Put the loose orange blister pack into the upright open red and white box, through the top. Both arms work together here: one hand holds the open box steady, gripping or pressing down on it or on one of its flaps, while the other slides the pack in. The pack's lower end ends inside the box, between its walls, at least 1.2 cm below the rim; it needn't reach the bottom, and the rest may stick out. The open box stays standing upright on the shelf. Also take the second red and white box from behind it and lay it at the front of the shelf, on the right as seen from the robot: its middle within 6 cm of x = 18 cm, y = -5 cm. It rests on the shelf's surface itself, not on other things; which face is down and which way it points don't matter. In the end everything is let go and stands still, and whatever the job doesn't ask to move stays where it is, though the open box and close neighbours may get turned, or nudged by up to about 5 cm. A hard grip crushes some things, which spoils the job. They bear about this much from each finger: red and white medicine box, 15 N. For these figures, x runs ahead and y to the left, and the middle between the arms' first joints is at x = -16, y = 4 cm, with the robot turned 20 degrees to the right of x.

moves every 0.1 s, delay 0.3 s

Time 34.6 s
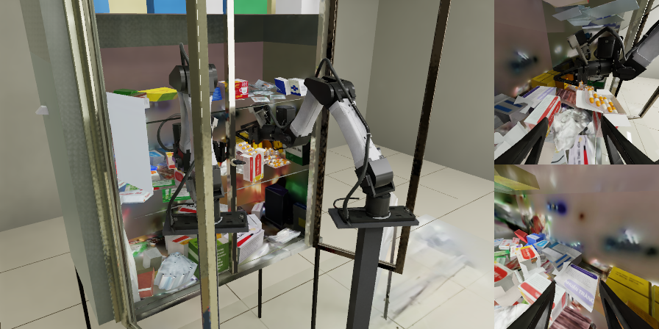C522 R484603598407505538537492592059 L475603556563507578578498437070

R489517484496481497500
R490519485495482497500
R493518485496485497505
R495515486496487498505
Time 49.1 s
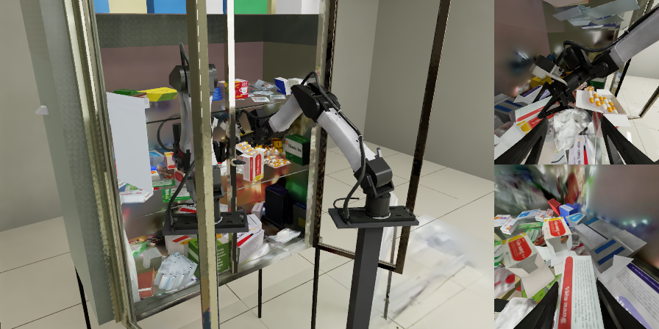C522 R465622586406533497498502600050 L475603556563507578578498437070

hold
R500501500
hold
R500501501
R500501501500500500494
R500501501500500500494
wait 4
R500500500
R500499499
R501497498500500501500
R502495497500500502500
R502493496500500503500
R502491495499500504500
R503489495498500504500
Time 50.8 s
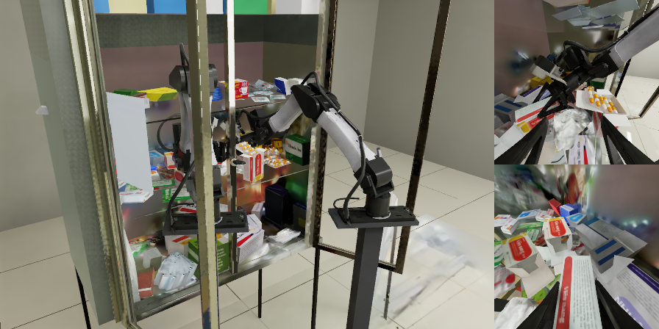C522 R465622586406533497497501600047 L475603556563507578578498437070

R504487495497500504500
R504488495497500503500
R504489496498501502500
R503490496
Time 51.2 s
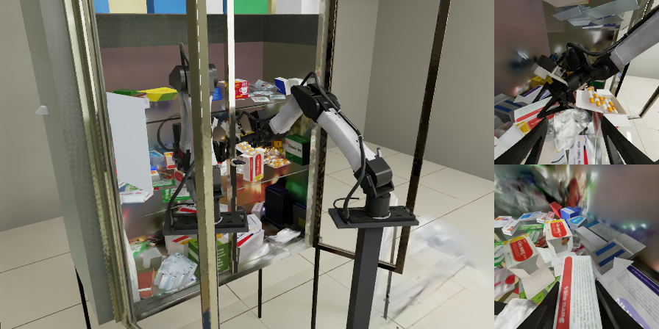C522 R464622586405530497497500600047 L475603556563507578578498437070

R503489497
R503490497
R503490497
R503490498
